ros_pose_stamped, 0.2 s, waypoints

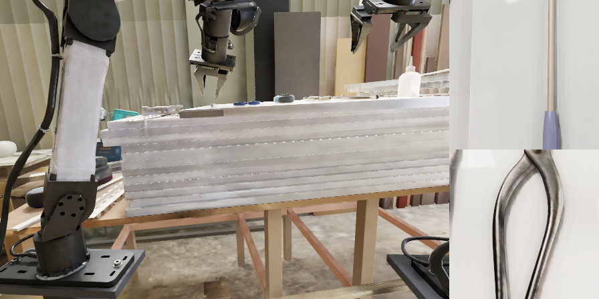R 280 -258 352, 61 9 -79, 14 -99 -1, 82. L 315 114 278, 51 22 -83, 6 -97 -22, 29. Camera -305 11 253, 97 12 -20, 11 -99 -5
right_pose: {position: {x: 0.2796, y: -0.2576, z: 0.3521}, orientation: {x: -0.943, y: -0.064, z: -0.325, w: 0.027}}
right_gripper: {position: 0.0823}
left_pose: {position: {x: 0.3153, y: 0.1139, z: 0.2784}, orientation: {x: -0.957, y: 0.003, z: -0.267, w: 0.116}}
left_gripper: {position: 0.0293}

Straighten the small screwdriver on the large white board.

right_pose: {position: {x: 0.2796, y: -0.2576, z: 0.3519}, orientation: {x: -0.943, y: -0.064, z: -0.324, w: 0.027}}
right_gripper: {position: 0.0822}
left_pose: {position: {x: 0.3192, y: 0.1359, z: 0.3198}, orientation: {x: -0.954, y: -0.009, z: -0.287, w: 0.083}}
left_gripper: {position: 0.0303}
